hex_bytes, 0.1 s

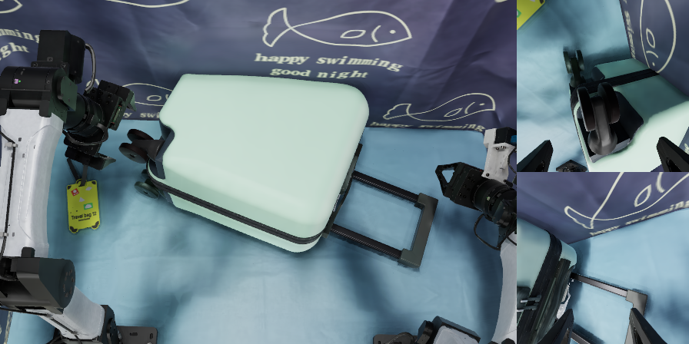R 361 878 375, -27 68 68, 89 45 -9, 53. L -242 795 419, 26 94 23, 38 -32 87, 93. Camera 1061, 0 92 40, 100 0 0

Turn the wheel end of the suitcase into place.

8008008008008008007437FD8017FC8087FD80A000
